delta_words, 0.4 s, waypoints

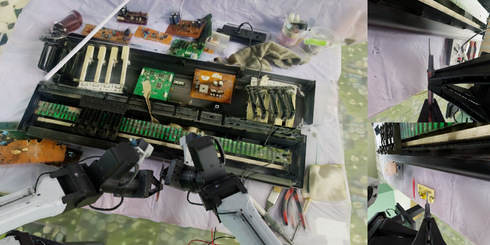R -53 715 160, -70 68 23, 67 73 -11, 6. L -69 718 126, 66 75 4, 75 -65 -11, 5. Camera 828, 0 92 40, 100 0 0

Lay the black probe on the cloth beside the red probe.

R up 1 tipaway 0 open 23 L near 1 tipaway 0 close 5
